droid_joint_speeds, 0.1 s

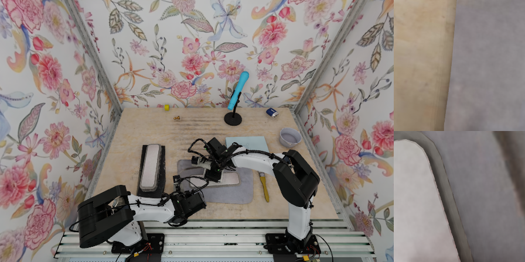R joints 44 113 75 -32 -10 -32, 293 20 36, 13 36 -93, 97 -22 5, 64. L joints -64 82 25 -17 -41 -69, 196 148 16, 68 9 -73, 18 -98 5, 38. Camera -124 67 863, 64 1 -77, 0 -100 -1

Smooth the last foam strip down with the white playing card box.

[-0.29, -0.27, -0.36, 0.03, -0.08, -0.29, 0.42, 0.00, 0.00, 0.00, 0.00, 0.00, 0.00, 0.58]
